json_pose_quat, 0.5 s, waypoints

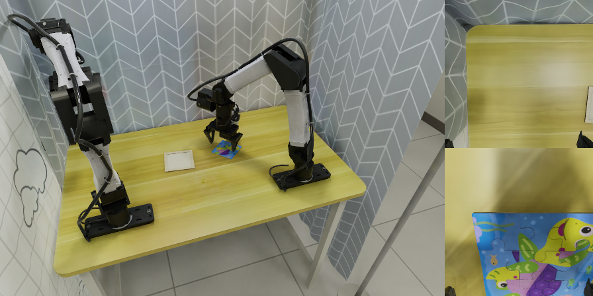R 238 -95 28, 2 1 -100, -73 -68 -2, 92. L 273 348 299, 43 -3 -90, -2 -100 2, 92. Camera -637 188 752, 74 -24 -63, -31 -95 0
{"right": {"position": [0.238, -0.095, 0.028], "rotation": [0.009, -0.917, 0.399, -0.004], "gripper": 0.092}, "left": {"position": [0.273, 0.348, 0.299], "rotation": [0.014, 0.975, -0.008, 0.221], "gripper": 0.092}}

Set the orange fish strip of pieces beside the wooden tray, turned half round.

{"right": {"position": [0.235, -0.104, 0.023], "rotation": [-0.001, -0.917, 0.399, 0.001]}}
